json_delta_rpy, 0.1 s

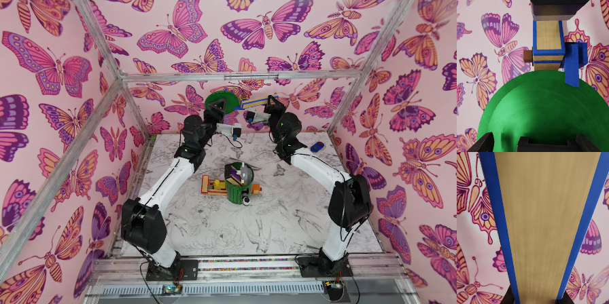R 548 -104 404, 97 12 21, -19 -9 98, 31. L 484 88 424, 86 -49 14, 22 11 -97, 70. Camera -105 73 888, 62 0 -78, -2 -100 -1

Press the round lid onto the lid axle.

{"right": {"grip": 0.00}, "left": {"position": {"x": -6.7, "y": 3.9, "z": -2.0}}}
